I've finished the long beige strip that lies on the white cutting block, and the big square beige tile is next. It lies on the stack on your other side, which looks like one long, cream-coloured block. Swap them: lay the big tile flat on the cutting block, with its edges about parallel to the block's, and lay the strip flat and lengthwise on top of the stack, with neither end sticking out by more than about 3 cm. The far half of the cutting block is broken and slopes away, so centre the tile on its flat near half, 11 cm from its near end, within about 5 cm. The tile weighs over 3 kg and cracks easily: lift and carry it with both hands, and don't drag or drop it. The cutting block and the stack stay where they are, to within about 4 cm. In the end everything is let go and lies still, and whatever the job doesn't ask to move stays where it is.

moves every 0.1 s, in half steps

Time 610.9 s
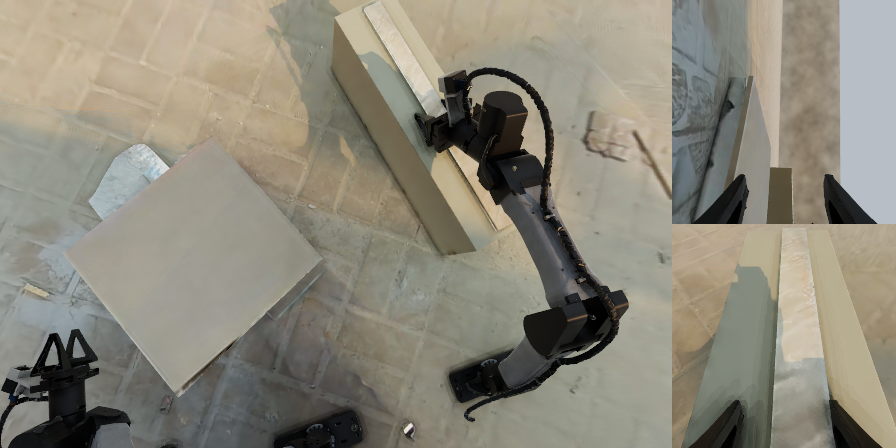C581 R556672340458555572587501549063 L373686225484500599498400500055

R519508507
R521508507
R519508507
R520492503
R522476499
R527444482501504498506
R533416467503504499506
R546396446506504500500
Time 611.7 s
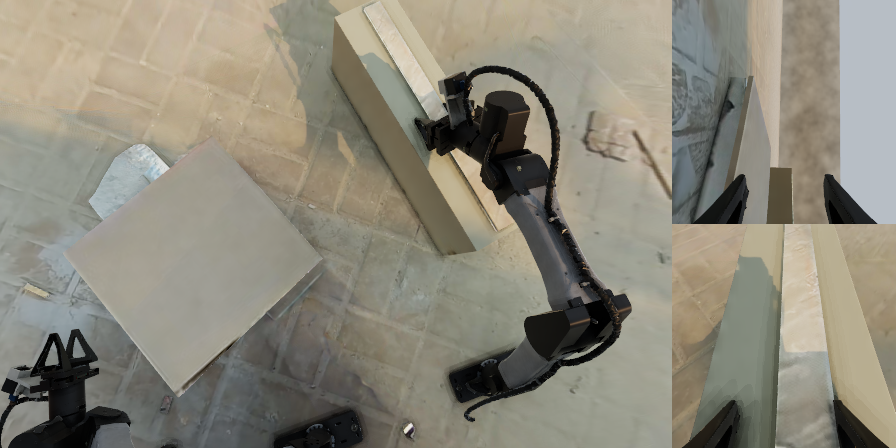C581 R557672336459561568587503550069 L373686225484500599498400500055

R558376431510504501500
R553368440518504502500
R540366453524502504500
R521390478527500503500
R511416493527500503500
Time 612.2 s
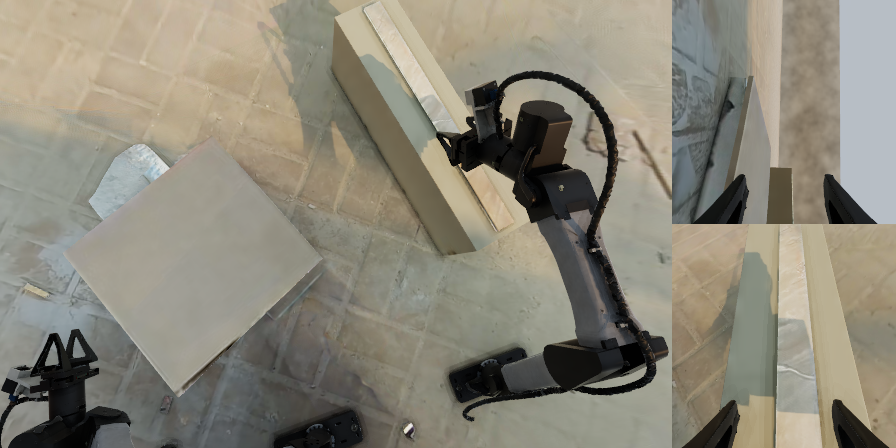C581 R564662325461564566588505547069 L373686225484500599498400500055

R509432505525500502500
R509430510527500503500
R508418513528500504500
R507416515531500502500
R507420515530500504500
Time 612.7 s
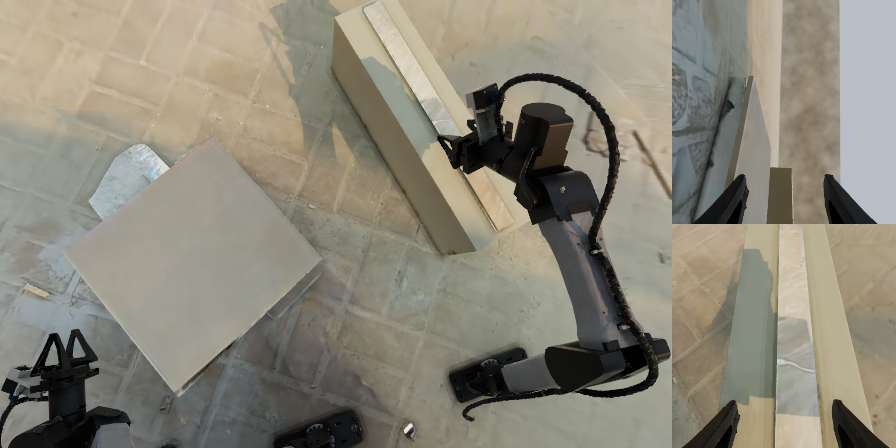C581 R565661324461564566588505548069 L373686225484500599498400500055

R503426516528500504500
R501448515520500503500
R497476514512500502500
R498496512
R499500508
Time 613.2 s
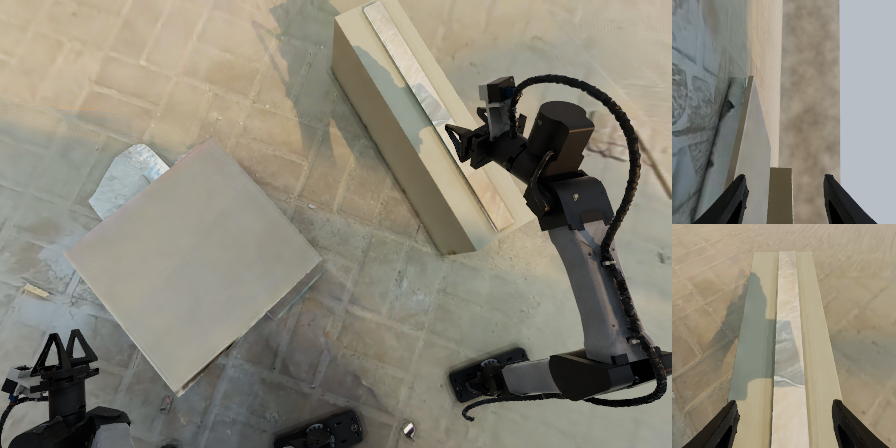C581 R565653326460556573588501548069 L373686225484500599498400500055

R498504506
R499508504
R499508502
R499508502
R499508502
R499508502
R499508502
R499506502
R499504502
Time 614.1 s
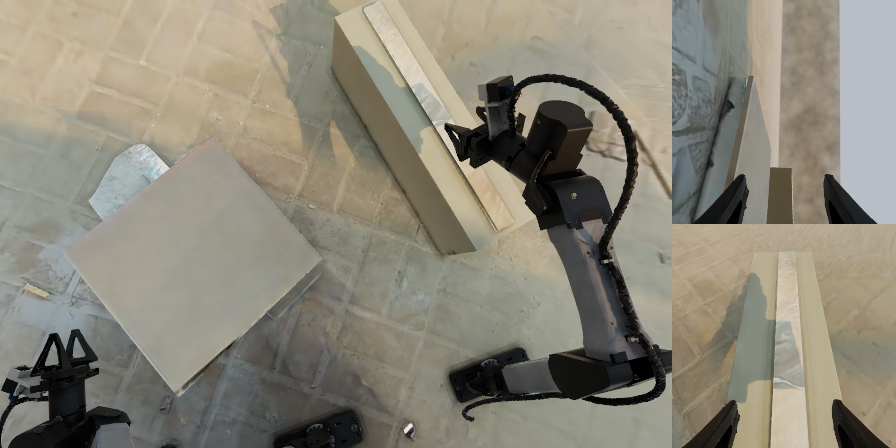C581 R565653326460556573588501548069 L373686225484500599498400500055

hold
hold
hold
hold
hold
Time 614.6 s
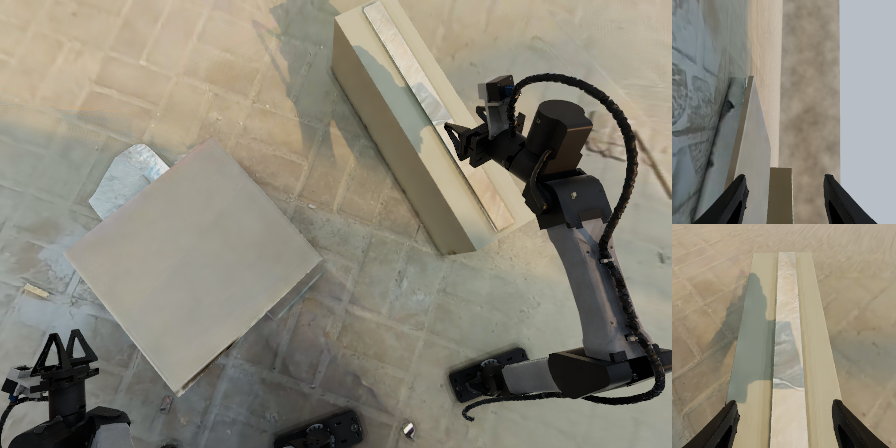C581 R565653326460556573588501548069 L373686225484500599498400500055

hold
hold
hold
hold
hold
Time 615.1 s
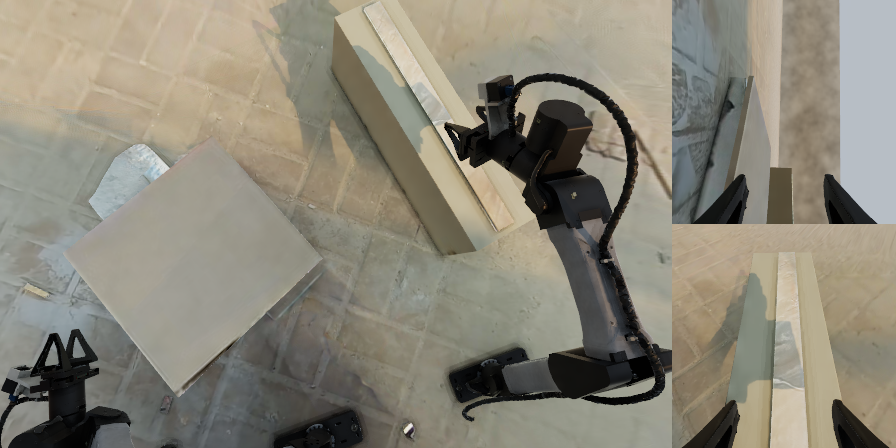C581 R565653326460555573588501548069 L373686225484500599498400500055

hold
hold
hold
hold
hold
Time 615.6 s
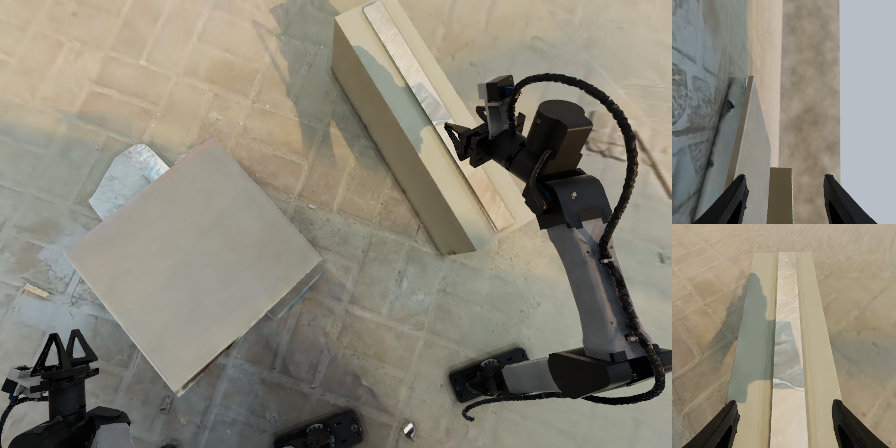C581 R565653326460556573588501548069 L373686225484500599498400500055

done
